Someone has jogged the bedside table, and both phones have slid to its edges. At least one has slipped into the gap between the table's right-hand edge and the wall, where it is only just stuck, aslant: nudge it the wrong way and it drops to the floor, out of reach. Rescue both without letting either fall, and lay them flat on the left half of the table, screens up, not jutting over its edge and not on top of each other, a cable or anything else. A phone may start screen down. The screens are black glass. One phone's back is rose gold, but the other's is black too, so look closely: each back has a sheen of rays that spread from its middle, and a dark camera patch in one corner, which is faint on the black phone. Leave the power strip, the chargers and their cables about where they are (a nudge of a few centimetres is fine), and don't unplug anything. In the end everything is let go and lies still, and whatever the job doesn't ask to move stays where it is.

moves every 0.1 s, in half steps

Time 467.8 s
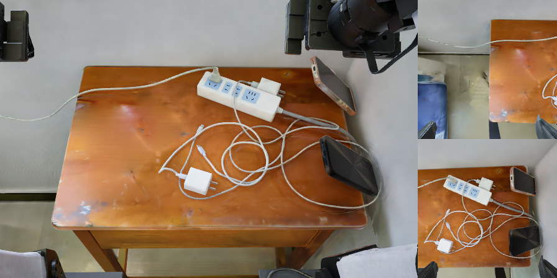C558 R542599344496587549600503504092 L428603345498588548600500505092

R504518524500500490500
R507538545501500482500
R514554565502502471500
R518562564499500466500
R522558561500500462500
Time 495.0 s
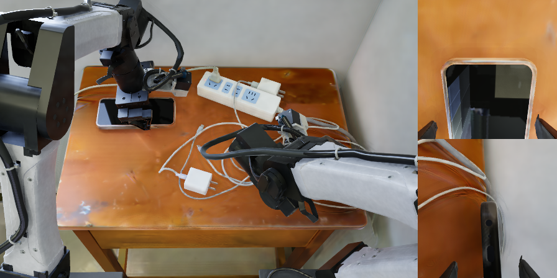C558 R562661330564557551567426499055 L473676376520598504505503400091

R524514509488494490500 L494416499508500499500
R517510504488494490500 L495412507508500499500
R510508502491494493500 L498412516512500498500
R506506501493496495500 L500430516512500498500
R506506499493496497500 L500438512510500498500
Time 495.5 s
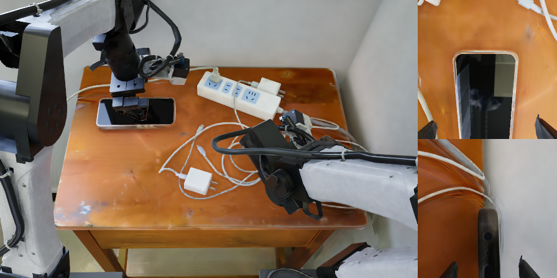C558 R566663332565557550564423502055 L472665375520598503506502400091

R504506501496496499500 L497442509508500499500
R502506500 L498442510510500498500
R502506500 L498442510510500498500
R500506500 L500444510510502498500
R502506500 L500444510510502498500
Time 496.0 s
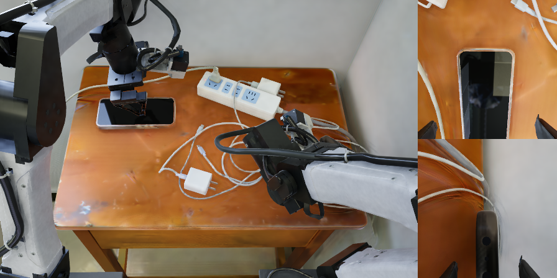C558 R566663333565556551564423503055 L471661375520598503506502400091

R500508498 L499446508510502498500
R500508498 L499446508510502498500
R500506498496500501492 L497452509510502498500
R500506498496500501492 L499456508510502498500
R500506498496500501484 L499460506510502498500
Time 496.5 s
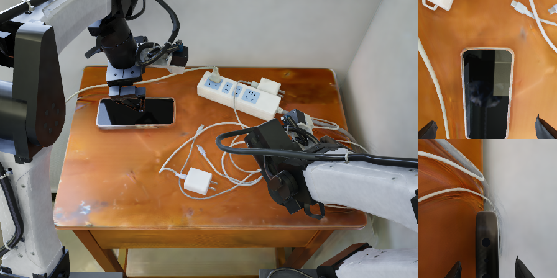C558 R567663333565556551564423503048 L471658376520598503506502400091

R498506498496500501484 L499462506510502498500
R498506498496500501484 L499462506510502498500
R500504498498500500484 L499464506510502498500
R500502500498500500484 L501468506508502499500
R500500500500500500486 L501482504
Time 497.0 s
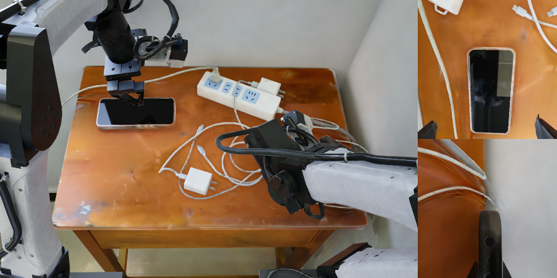C558 R567663332565557550564423504016 L471654377521598507506506400091

R498500500500500500489 L500496500
R498502500498500500490
R498502500500500500494
R498502500500498500494
R498502500498500500494
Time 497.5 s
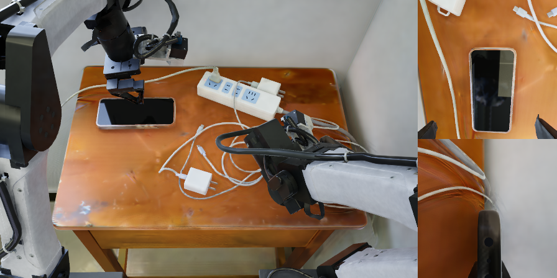C558 R567663332565557550564423504015 L471653377521598507505506400091

hold
hold
hold
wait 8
R490490500 L518504499510492497500
R482478499 L535504503521484493500
